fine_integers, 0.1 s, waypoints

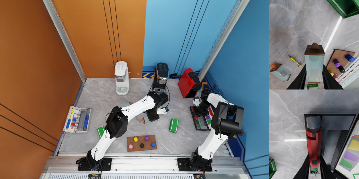R 324 -413 34, -1 1 -100, -3 -100 -1, 24. L 270 -52 93, 1 -1 -100, -96 -27 -1, 37. Camera -123 59 877, 64 1 -76, 1 -100 0
32415,-41311,3422,-31319,439,136,2422,27039,-5203,9265,-25035,18972,-236,3672

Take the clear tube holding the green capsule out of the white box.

32208,-41296,3576,-31369,428,73,52,25974,-7525,6350,-23324,21056,-165,0
